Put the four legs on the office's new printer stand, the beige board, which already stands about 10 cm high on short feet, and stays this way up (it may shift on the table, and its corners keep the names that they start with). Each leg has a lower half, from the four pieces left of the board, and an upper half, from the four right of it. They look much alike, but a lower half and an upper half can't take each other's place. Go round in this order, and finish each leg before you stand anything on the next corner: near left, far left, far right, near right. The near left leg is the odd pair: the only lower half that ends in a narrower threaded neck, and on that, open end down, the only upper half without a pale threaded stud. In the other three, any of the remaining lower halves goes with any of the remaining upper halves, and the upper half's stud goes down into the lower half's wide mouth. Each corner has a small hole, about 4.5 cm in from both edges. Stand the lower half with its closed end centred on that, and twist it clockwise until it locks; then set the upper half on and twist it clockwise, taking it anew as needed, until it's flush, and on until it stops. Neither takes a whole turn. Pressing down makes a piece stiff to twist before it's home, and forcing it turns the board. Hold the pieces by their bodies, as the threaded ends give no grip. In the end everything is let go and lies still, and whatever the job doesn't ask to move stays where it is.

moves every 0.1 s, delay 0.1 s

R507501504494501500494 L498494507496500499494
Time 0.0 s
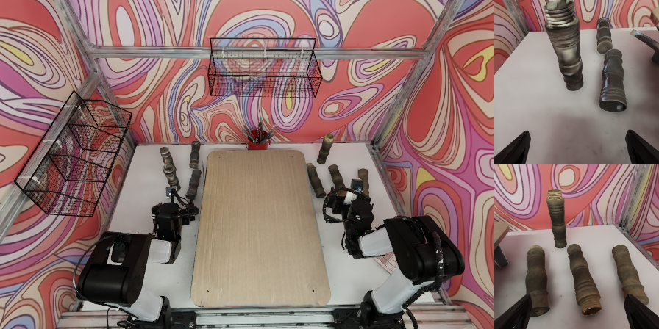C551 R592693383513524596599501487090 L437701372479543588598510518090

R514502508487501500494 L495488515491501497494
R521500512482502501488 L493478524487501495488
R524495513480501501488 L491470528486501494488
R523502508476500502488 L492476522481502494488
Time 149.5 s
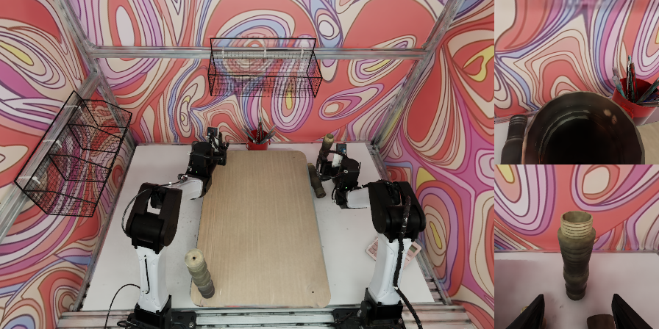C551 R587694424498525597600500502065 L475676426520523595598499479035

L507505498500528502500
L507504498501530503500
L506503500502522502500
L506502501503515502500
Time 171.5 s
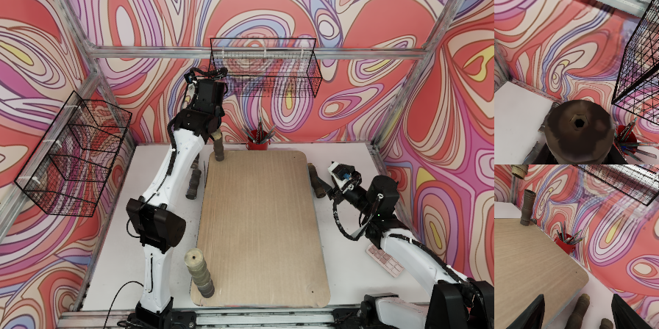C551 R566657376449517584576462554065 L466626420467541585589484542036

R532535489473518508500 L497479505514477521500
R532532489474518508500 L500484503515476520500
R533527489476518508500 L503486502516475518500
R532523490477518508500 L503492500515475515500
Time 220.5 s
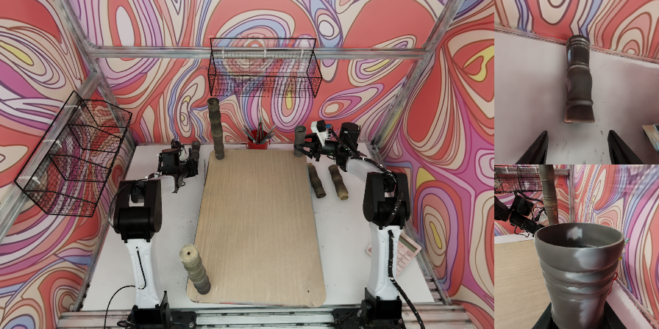C551 R548674423403505525525503597035 L442706422512559580596474505055

R498497494505492504500
R499494496504495502500
R500494498502498501500
hold
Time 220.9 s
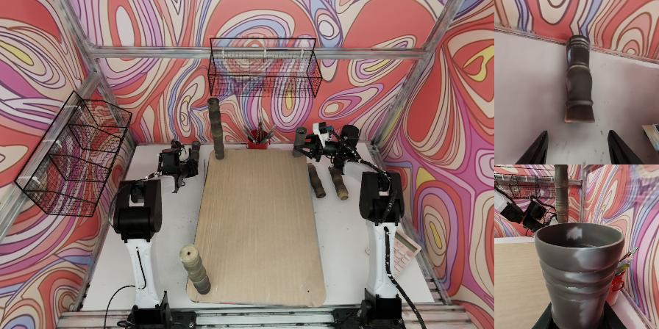C551 R548672421402501518518498598035 L442706422512559580596474505055

R501503501
R501505501
R501510502
R501514501
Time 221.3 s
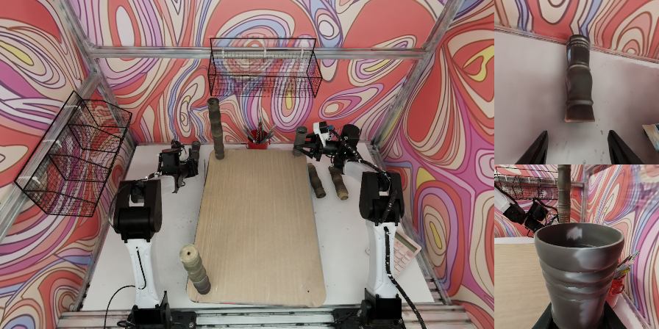C551 R548672421401500517517498599035 L442706422512560579596474505055

R501514501
R501514501
R501514500
R501514500
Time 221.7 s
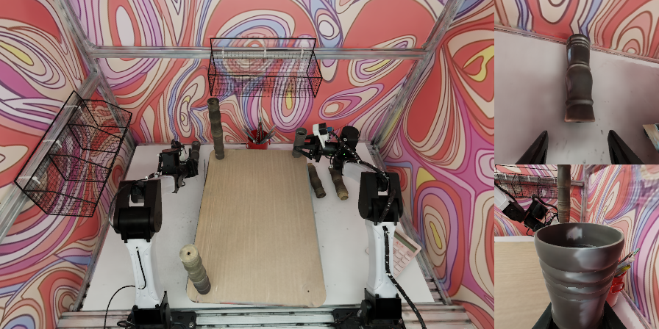C551 R548674421401500517517497598035 L442706422512560579596474505055

R501515500496501500500
R501516500494501500500
R501518500493501500500
R501520500492501500500
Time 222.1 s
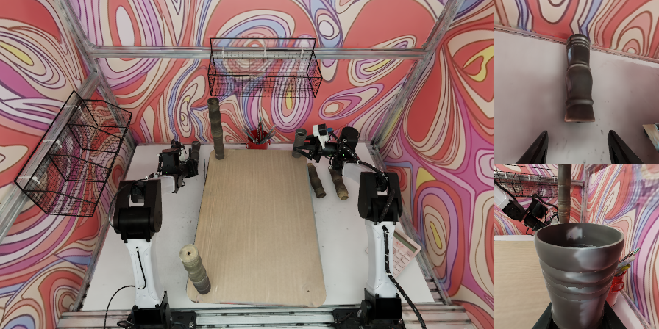C551 R548675421401500517517496599035 L442706422512560579596474505055

R501519500492501500500
R501519500492501500500
R501519500492501500500
R501519500492502500500
R501519500492502500500
R501519500492502500500
R502518501493502500500
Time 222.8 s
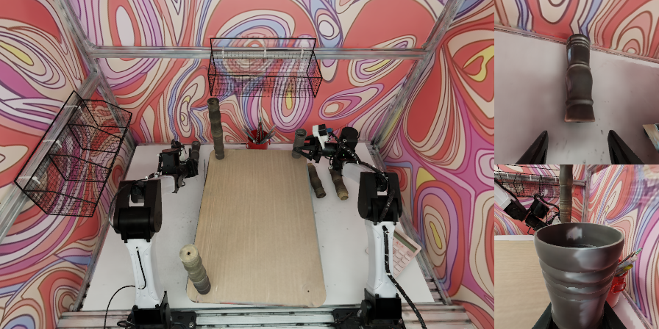C551 R547675421401500516516497599035 L442706422512560579596474505055

R503516501493501500500
R503510500495500501500
R502508499496500500500
R502508499496500500500
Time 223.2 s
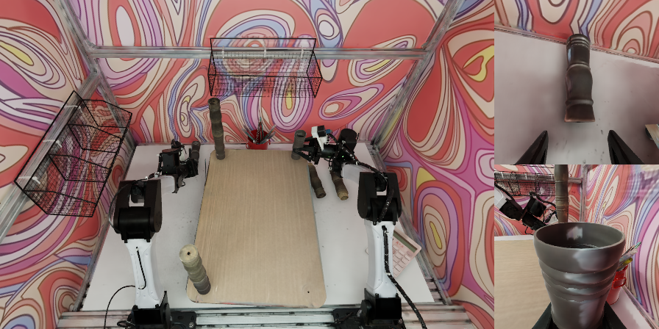C551 R547677422402501518518500598035 L442706422512560579596474505055

R502508499497500500500
R502507499497499500500
R502507499497499500500
R502508499497500500500
R501507499497500500500
R502508499497499500500
R502508499497500500500
R501508499497500500500
R501509499497502500507
R501510500497504501500
R501511501497508501500
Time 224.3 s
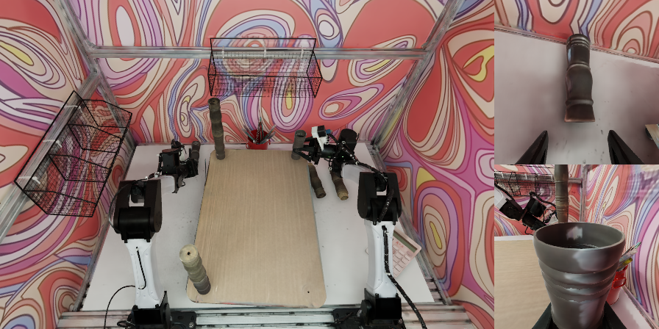C551 R547677421402500519519499598035 L442706422512560579596474505055

R500511502496512501500
R500512503495516501500
R500512504495518501500
R500512504495520501500
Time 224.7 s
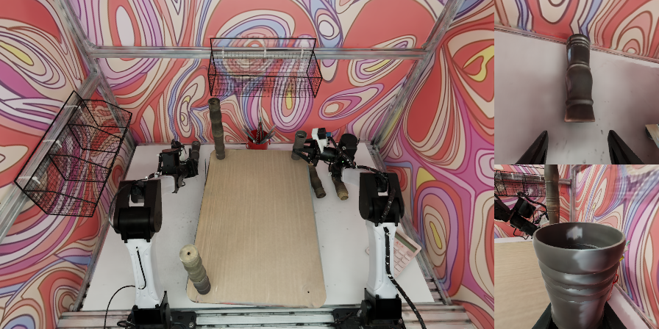C551 R548678422406499533533499594036 L442707422512560579596474505055

R500511504496522501500
R500510505495524502500
R500510505495525502500
R500510506494526502500
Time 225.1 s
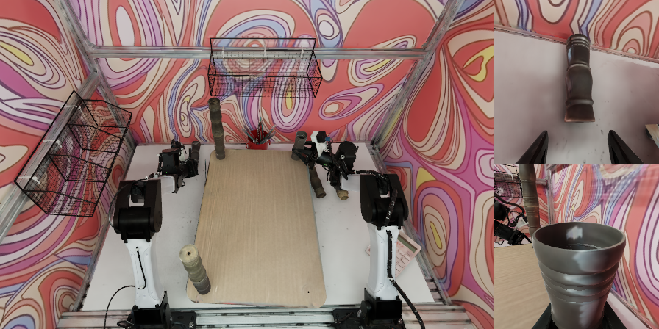C551 R548678422414497551551498586036 L442707422512560579596474505055

R501510506494527502500
R502509506494527502500
R503509506494528502500
R502509505494528502500
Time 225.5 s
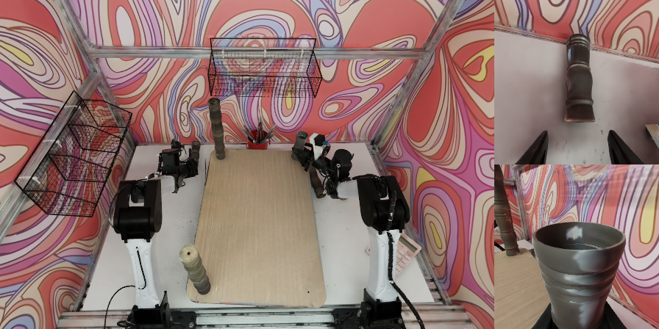C551 R549678423431496573573500569036 L442707422512560579596474505055

R503509505495529502500
R503509505495529501500
R502508505495530501500
R503508504495530501500
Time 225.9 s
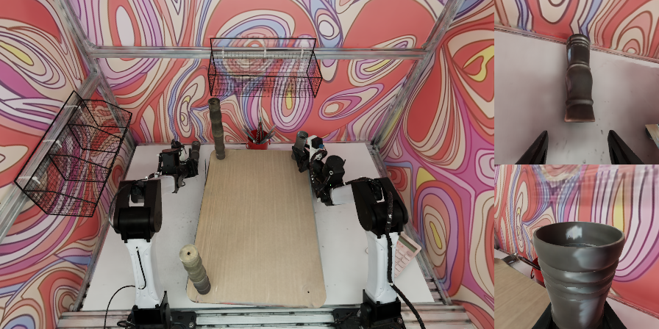C551 R550678424453495588588503548036 L442707422512560579596474505055

R504508503495530501500
R504509501494529501500
R504509500494529501500
R504509499494529501500
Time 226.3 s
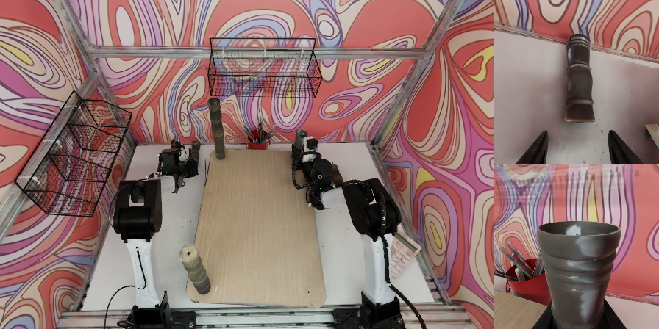C551 R551678425479495598598505522035 L442707422512560579596474505055

R503509499494529501500
R503509499495529501500
R502509498495529501500
R502509498496529501500
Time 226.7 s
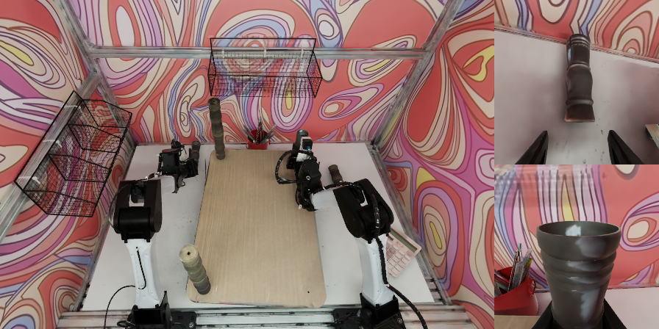C551 R552678426507497600600506494035 L442707422512560579596474505055

R502509497496528501500
R502508496496528501500
R501508496496528501500
R499508496496520500500
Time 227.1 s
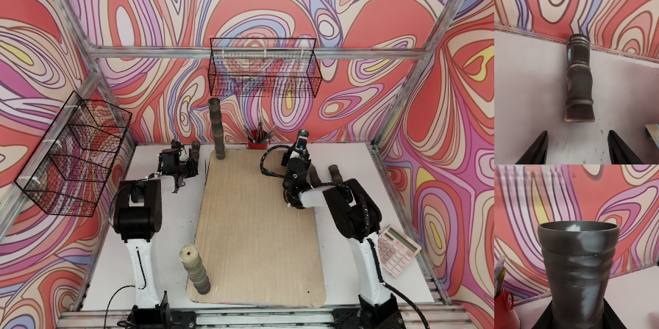C551 R554679426533498594594506467036 L442707422512560579596474505055

R498507495497513501500
R499506495498507502500
R498506496499504502500
R498506497499503501500
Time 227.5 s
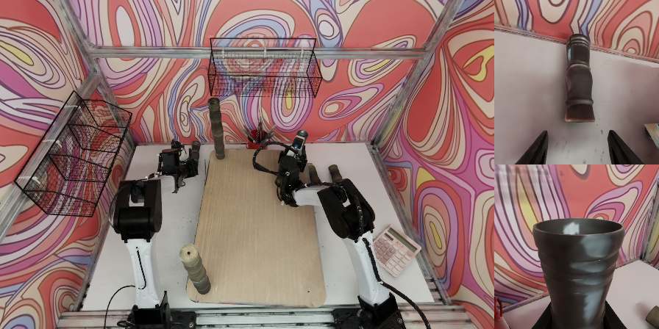C551 R554679426541499591591505460035 L442707422512560579596474505055

R497506497499503501500
R498505497499503501500
R498505498
R498505498
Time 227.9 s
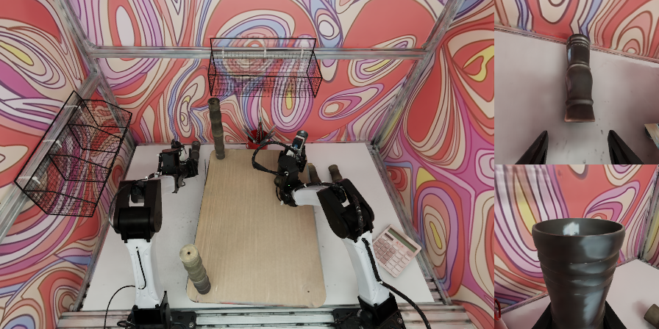C551 R554679425542499591591505458035 L442707422512560579596474505055

R498505498
R498505498
R498505498
R498505498
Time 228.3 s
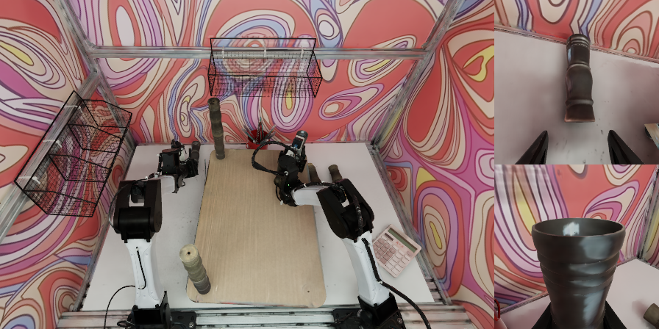C551 R554680425543499590590505457035 L442707422512560579596474505055

R498504498
R499503498
R499502498
R499503498
R499502498
R499502498
R499503498
R499503498
R499502498
R499502498
R499503498
R499503498500500502518
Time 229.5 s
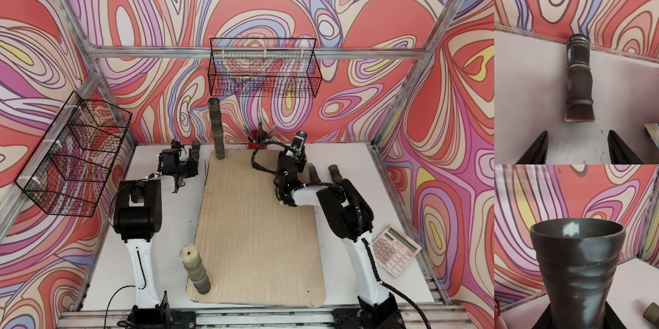C551 R553680425543500590590504457035 L442707422512560579596474505055

R499502498500500502519
R499496499502500502511
R498483500506499503500
R498483500506499503500
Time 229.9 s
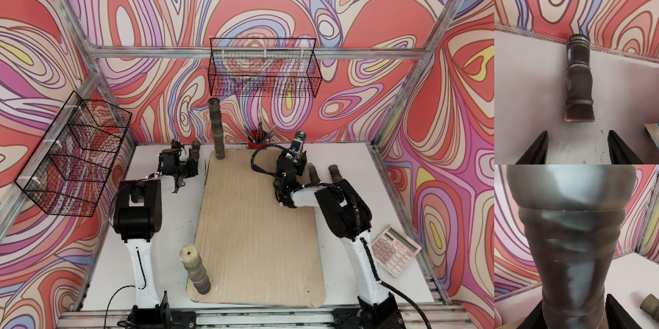C551 R554685425544504590590501456053 L442707422512560579596474505055

R498483500505499503500
R497483501505492502514
R496482502505484502514
R495483503504477501508
R494482505504474500500
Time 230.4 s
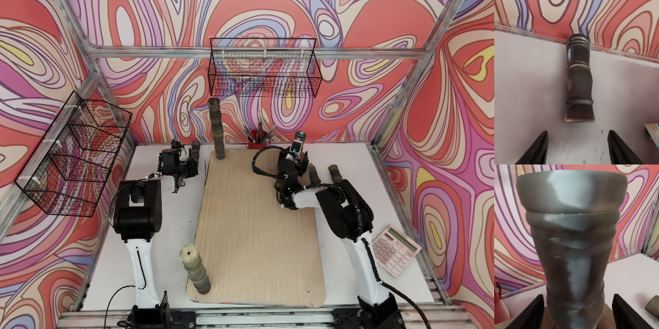C551 R552685424534504594594503466067 L442707422512560579596474505055

R495481507505472499500
R493480507505471499500
R491480505505470499500
R488479504505469499500
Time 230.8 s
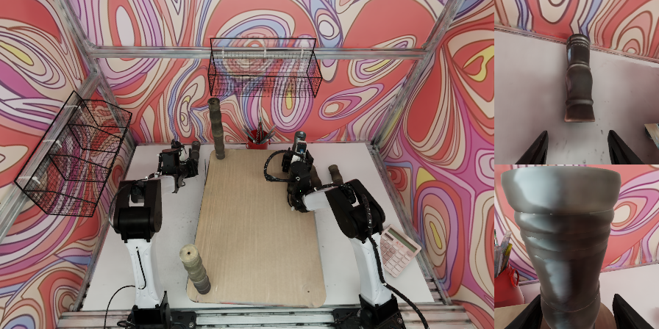C551 R553685425514504599599503486067 L442707422512560579596474505055

R487479502506468499500
R487478501506468499500
R486478499506468499500
R486478498506468498500
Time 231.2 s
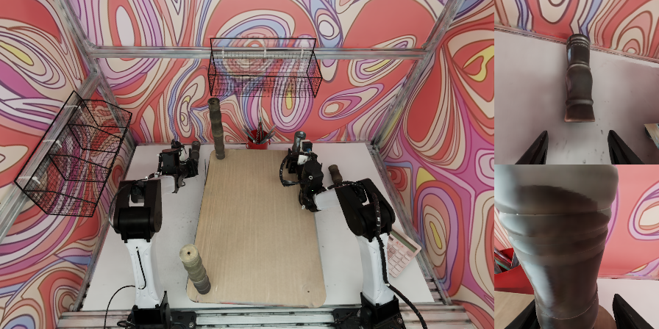C551 R552685426484505599599504516067 L442707422512560579596474505055

R485478497507468498500
R486478495507468498500
R486478495507468498500
R486477495508468497500
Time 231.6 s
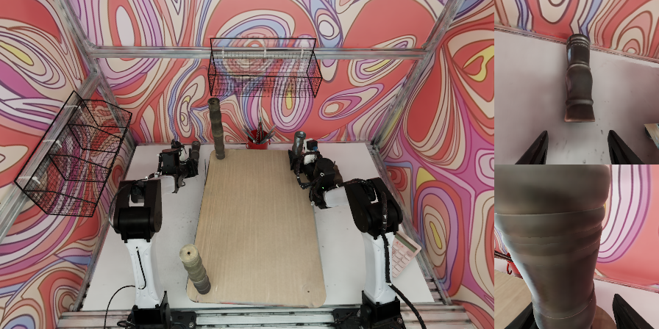C551 R551685426462505592593505537067 L442707422512560579596474505055

R486477496508468497500
R485478496509467497500
R485481495509467497500
R486483494509467497500
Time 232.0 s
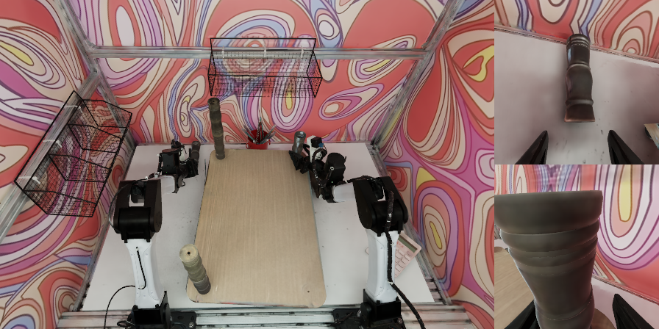C551 R550684425439504579580507560067 L442707422512560579596474505055

R488484493509469497500
R490484492509472497500
R492485492509477497500
R493485492509482497500
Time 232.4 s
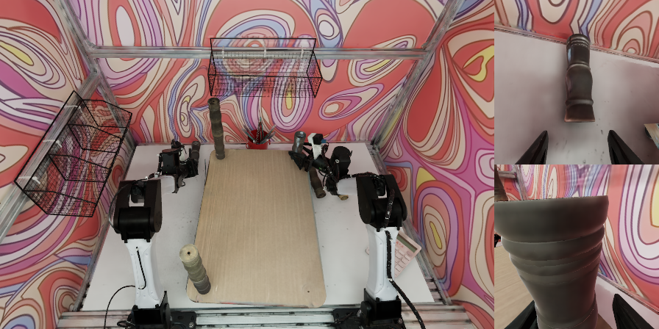C551 R548683425420502560560507580067 L442707422512560579596474505055

R495486494509487498500
R497486496509491498500
R499486499509494498495
R501485500509496498495
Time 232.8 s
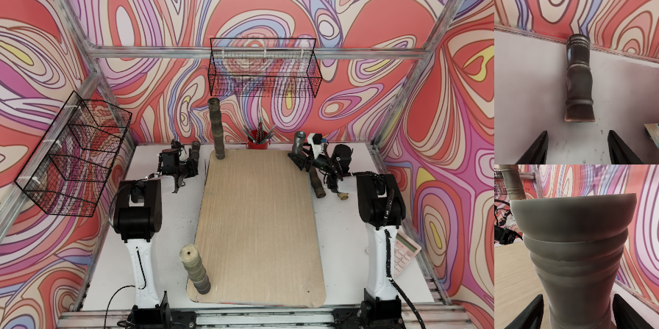C551 R546684423415502553553508584065 L442707422512560579596474505055

R502484501509497498492
R502487501508498498492
R501491500506499498492
R500494500505499499492
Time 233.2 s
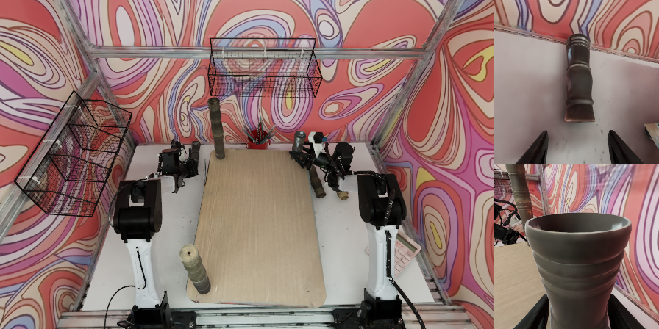C551 R547681423414501551551502586054 L442707422512560579596474505055

R499495500503500499492
R499495501502500500492
R500497500501500500492
R500497500501500500492
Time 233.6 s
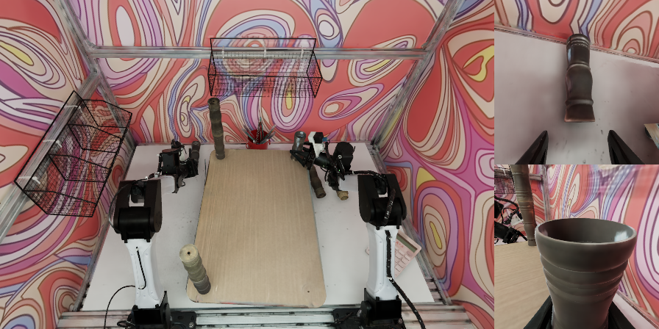C551 R547680423414500550550500586042 L442707422512560579596474505055

R500498500500500500492
R500498500500500500492
R500499500500500500492
R500499500500500500492
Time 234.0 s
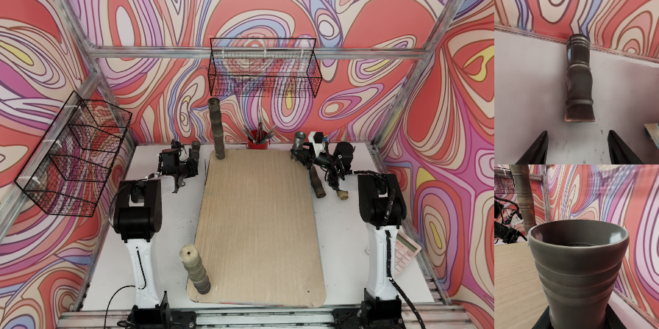C551 R547680423414500550550500586035 L442707422512560579596474505055

R500499500500500500495
R500499500500500500495
R500499500500500500506
hold
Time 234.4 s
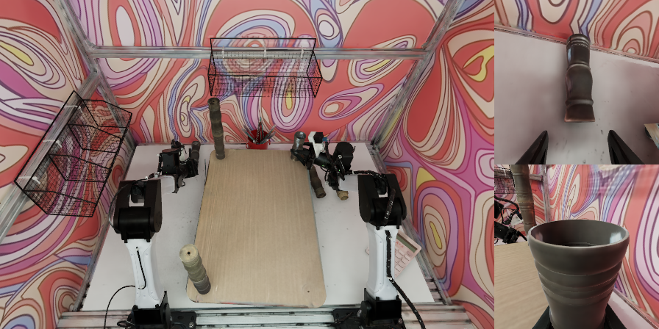C551 R547680423414500550550500586035 L442707422512560579596474505055

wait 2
R500500501500505501500
R500501501500509501500
R501503502500515501500
R504504504499522501500
R504505505499526501500
R504506505499527501500
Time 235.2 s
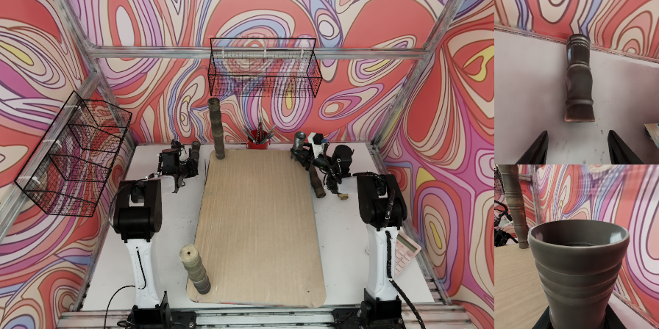C551 R547680424422499562562499578035 L442707422512560579596474505055

R504506505499528501500
R504506505499528501500
R505506505498529501500
R506506504498529501500
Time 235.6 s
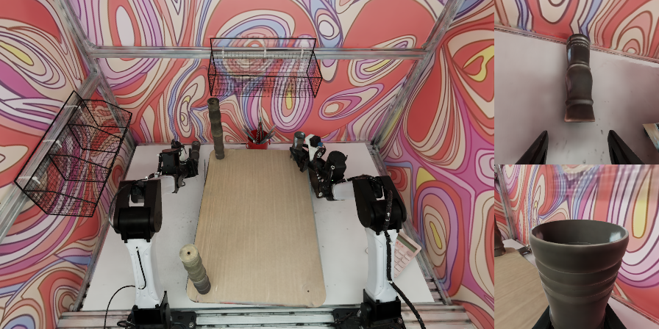C551 R547680425439498579579499561035 L442707422512560579596474505055

R508506503498529501500
R509506502498529501500
R508506500498521501500
R508506498498514501500
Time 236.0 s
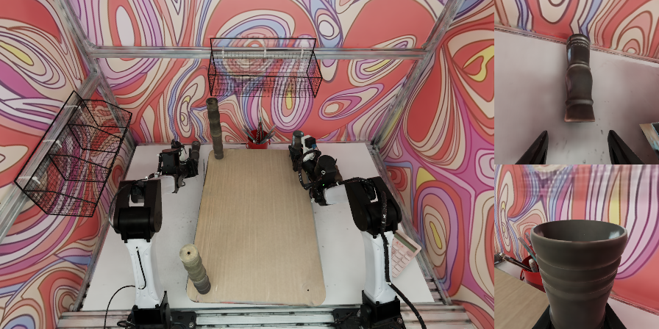C551 R547680427457497590591500543035 L442707422512560579596474505055

R507507497498508500500
R507507497498506500500
R506506497498505500500
R506506497497504500500
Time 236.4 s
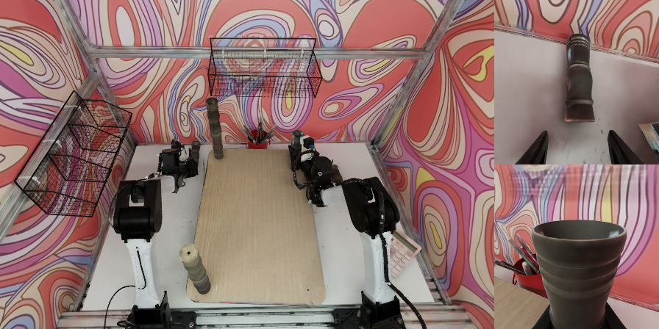C551 R548680427463497593593500537035 L442707422512560579596474505055

R506507497497503500500
R504506497497502500500
R502506498
R500506499
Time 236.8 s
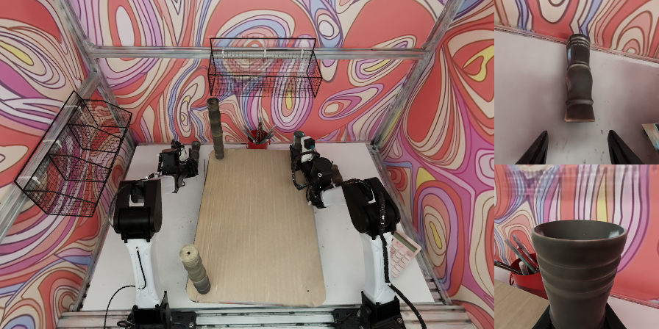C551 R549680426466497594594500534035 L442707422512560579596474505055

R500506500
R500506499
R500506500
R499506500
R499505500
R499505500
R499505500
R499505500
R499505500
R499505500
R499505500499504500500
R500505500499508500500
R503505501498515500500
R504505501498520500500
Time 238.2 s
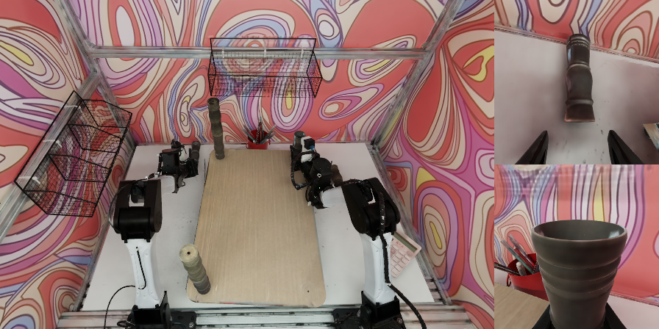C551 R549680426472497596596501528035 L442707422512560579596474505055

R505505502498523500500
R505505502498525500500
R504505502499525500500
R504505502499526501500
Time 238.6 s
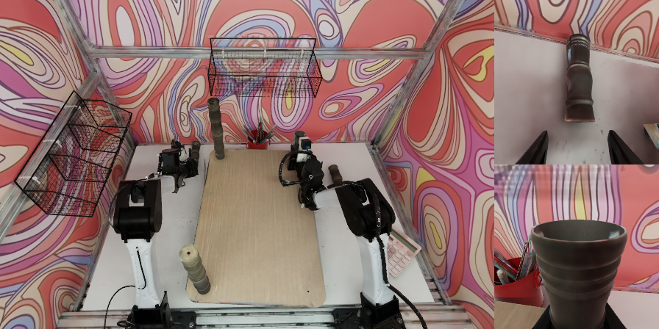C551 R551680426494499600600501506035 L442707422512560579596474505055

R503505502500526501500
R503505502501526501500
R503505502501526502500
R503505502501526502500
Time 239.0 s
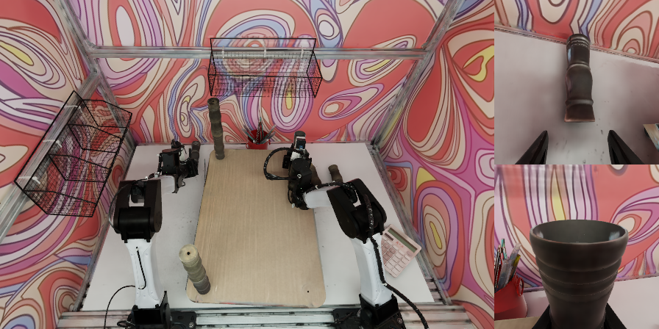C551 R552680426519500598598500481035 L442707422512560579596474505055

R502504502501519502500
R501504501501512501500
R500504500501506501500
R500504500502505501500
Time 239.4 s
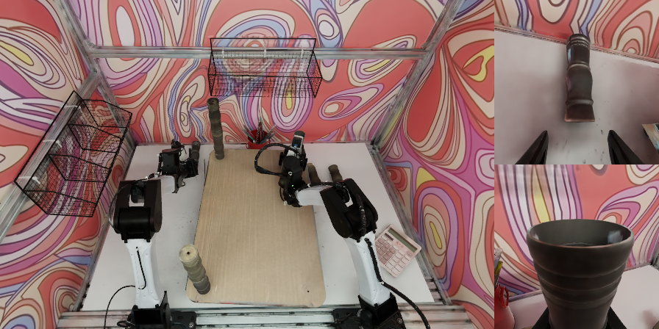C551 R552680427531501595595500469035 L442707422512560579596474505055

R500504500502504501500
R499504500502504501500
R499504500502503501500
R499504500
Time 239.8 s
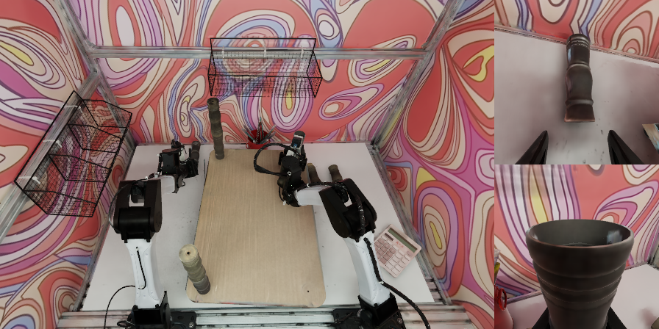C551 R552680427534500594594500466035 L442707422512560579596474505055

R499504500
R498504500
R498504501
R498504501
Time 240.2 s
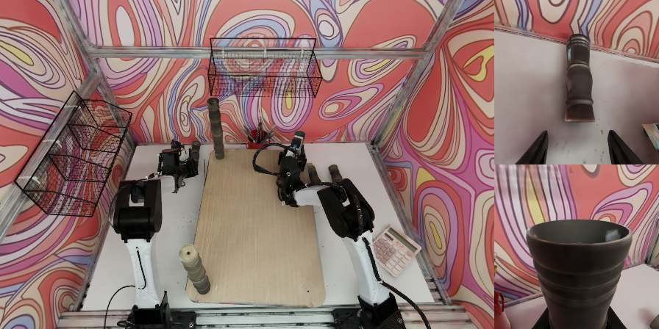C551 R553680427536498593593501464035 L442707422512560579596474505055

R498504501
R499504500499504501500
R500504499499508501500
R502504498499516501500
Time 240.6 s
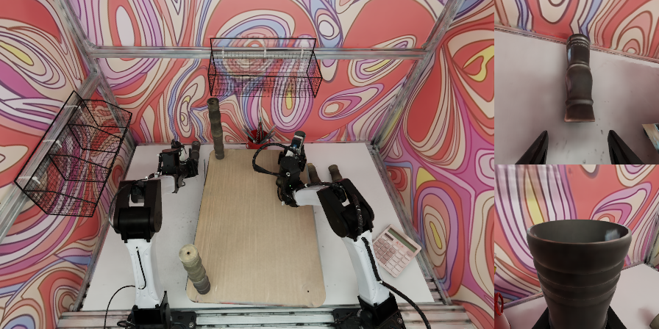C551 R553680427539498592592501461036 L442707422512560579596474505055

R503504497498521501500
R503505496498524502507
R504505494498526502500
R502504494498518501500
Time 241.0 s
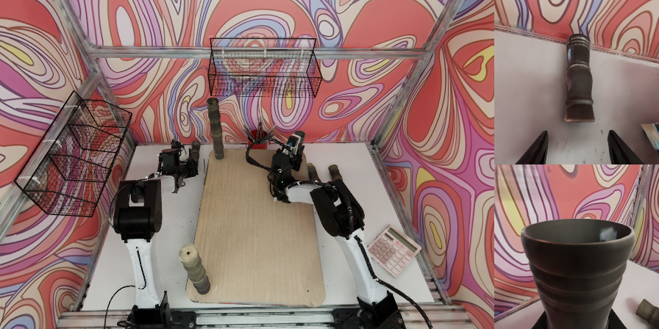C551 R554681427557498582582502443036 L442707422512560579596474505055

R501504494498510500500
R499503495498503500500
R498503495
R498503495
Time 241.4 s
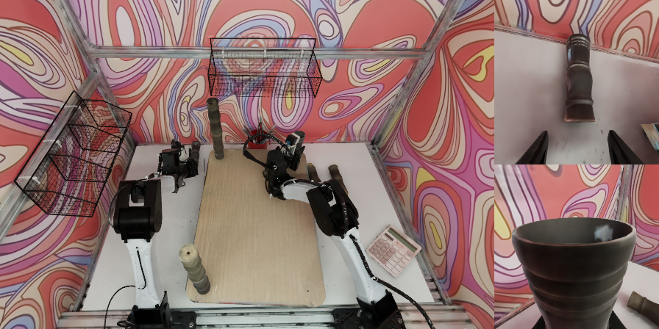C551 R555681427565498576576503435035 L442707422512560579596474505055

R498503495
R498503495
R498503495
R498503495
R498503495
R498503495
R498503495
R498503495
R499501497498502500504
R500499499
R500499499498501500531
R499499499499501500531
R500496500500500500519
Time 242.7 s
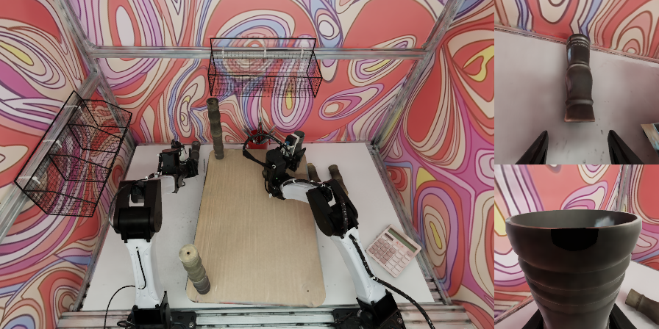C551 R554685427566501575575499434065 L442707422512560579596474505055

R501486501
R501484501
R501484501
R493484492
R485485483
R477485473
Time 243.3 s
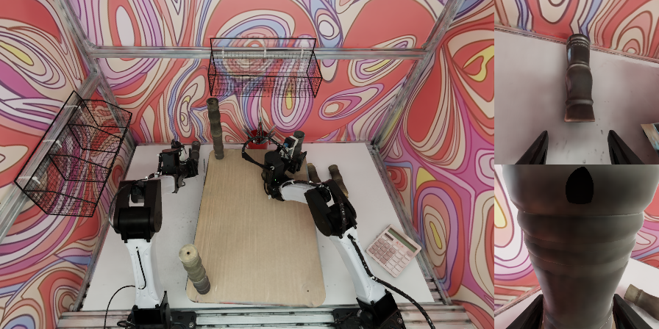C551 R553685426567501575575499433065 L442707422512560579596474505055

R471485467501498501500
R479483468497493502500
R491480471492488503500
R505479474487486503500
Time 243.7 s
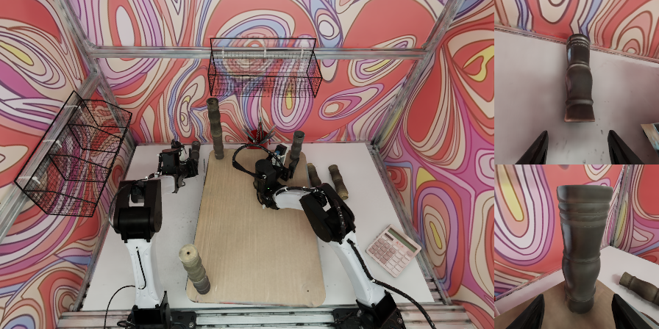C551 R545685415562504579579495439065 L442707422512560579596474505055

R509479477485484505500
R513481479483484506500
R516487480480484507500
R520492482478486507500
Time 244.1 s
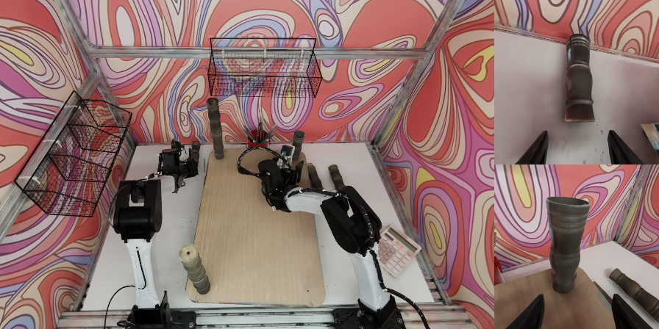C551 R547680407551517584586488451065 L442707422512560579596474505055

R523495483477487508500
R524497485476488508500
R524498486475488509500
R524499489475489509500
